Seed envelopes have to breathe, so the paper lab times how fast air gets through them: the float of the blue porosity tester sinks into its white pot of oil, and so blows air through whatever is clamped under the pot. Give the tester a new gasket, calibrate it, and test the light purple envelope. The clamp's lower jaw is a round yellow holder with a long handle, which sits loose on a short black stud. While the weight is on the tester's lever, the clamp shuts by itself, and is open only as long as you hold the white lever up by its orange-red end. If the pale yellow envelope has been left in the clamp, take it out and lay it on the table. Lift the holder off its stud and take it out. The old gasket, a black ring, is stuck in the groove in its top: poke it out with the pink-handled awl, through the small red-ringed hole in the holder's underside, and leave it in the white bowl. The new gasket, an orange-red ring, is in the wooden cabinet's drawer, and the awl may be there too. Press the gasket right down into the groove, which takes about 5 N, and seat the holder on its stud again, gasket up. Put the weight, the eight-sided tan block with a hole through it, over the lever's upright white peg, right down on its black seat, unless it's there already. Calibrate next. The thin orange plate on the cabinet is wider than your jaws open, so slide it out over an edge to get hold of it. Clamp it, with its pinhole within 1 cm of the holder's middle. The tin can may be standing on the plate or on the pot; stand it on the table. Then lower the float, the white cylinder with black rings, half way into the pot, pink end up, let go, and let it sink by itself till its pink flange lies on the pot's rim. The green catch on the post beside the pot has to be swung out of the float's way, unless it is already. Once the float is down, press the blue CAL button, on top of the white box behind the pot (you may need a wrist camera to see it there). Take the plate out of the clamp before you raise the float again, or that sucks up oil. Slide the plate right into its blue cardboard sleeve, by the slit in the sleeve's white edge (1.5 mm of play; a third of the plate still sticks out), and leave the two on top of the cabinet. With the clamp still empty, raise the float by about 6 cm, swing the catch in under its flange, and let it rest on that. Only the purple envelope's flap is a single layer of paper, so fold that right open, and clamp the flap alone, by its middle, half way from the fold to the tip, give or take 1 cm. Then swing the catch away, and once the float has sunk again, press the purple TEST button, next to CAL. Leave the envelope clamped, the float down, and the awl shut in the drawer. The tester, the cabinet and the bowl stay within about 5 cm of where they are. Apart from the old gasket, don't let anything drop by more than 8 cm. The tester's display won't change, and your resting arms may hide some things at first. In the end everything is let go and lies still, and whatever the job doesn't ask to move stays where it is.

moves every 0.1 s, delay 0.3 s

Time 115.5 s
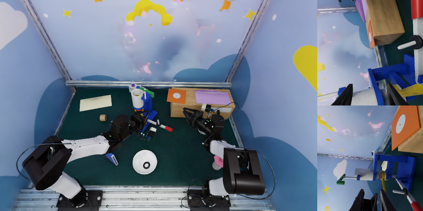C551 R539662377434505575513599505026 L488670373561524576480597486053

R486493491512507475500 L459501495484493505500
R487492492513508474500 L461498497485493504500
R487489493514508474500 L462494499486492503500
R487485495515508474500 L461495501485491503505
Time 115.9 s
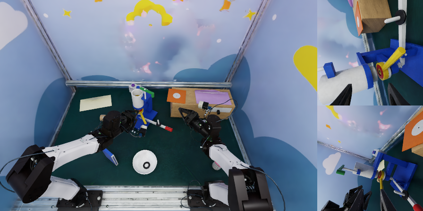C551 R532656372437507577534592520026 L474673373551539577476592469054

R487482497516508474500 L460497502484491504505
R487483500516508474505 L459500504483490505500
R486484501516508474505 L460503505482489505500
R492489504512507480500 L473504502485493504500
